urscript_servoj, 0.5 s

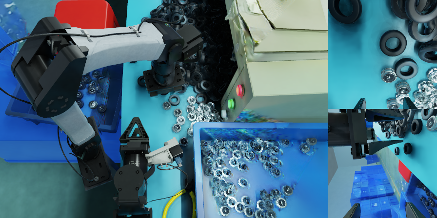R joints 71 104 35 57 1 90, 154 208 132, 34 92 -20, -7 -18 -98, 53. L joints 15 93 63 -60 1 -67, 264 300 77, -1 -2 -100, 99 -13 -1, 42. Camera 142 -8 744, 14 36 -92, 93 -37 0
servoj([1.2457, 1.8069, 0.6105, 0.9948, 0.0256, 1.5751]) # right
rq_move(109) # right
servoj([0.2702, 1.6310, 1.0938, -1.0519, 0.0208, -1.1646]) # left
rq_move(138) # left

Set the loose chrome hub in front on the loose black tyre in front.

rq_move(111) # right
servoj([0.1095, 1.6927, 1.1500, -1.0440, 0.0084, -1.3675]) # left
rq_move(165) # left
